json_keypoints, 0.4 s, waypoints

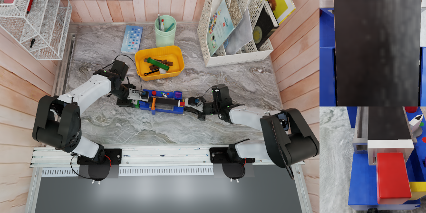R 213 -103 26, 12 84 -53, 99 -15 0, 0. L 258 151 33, -5 -35 -94, -99 14 0, 56. Camera -18 20 808, 30 1 -95, -1 -100 -1
{"right": {"points": [198.0, -203.0, 90.0, 203.0, -101.2, 25.9, 222.7, -104.1, 25.9]}, "left": {"points": [263.4, 192.4, 145.7, 220.2, 156.0, 33.3, 295.3, 145.4, 33.4]}}

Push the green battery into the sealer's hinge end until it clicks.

{"right": {"points": [197.4, -205.4, 90.3, 202.2, -103.2, 26.8, 222.0, -106.1, 26.9]}, "left": {"points": [268.1, 194.9, 142.9, 228.9, 152.0, 33.0, 292.9, 142.4, 33.0]}}
